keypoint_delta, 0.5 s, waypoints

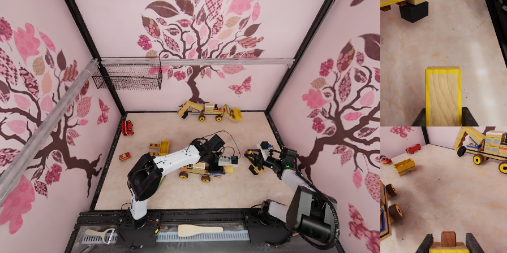R 316 738 415, -75 27 61, 65 11 75, 31. L 170 754 332, 60 80 -8, -17 3 -98, 31. Camera 887, 0 77 63, 100 0 0

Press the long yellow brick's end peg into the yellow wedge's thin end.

R500500500509501510491498490 L467496510550449501546450474
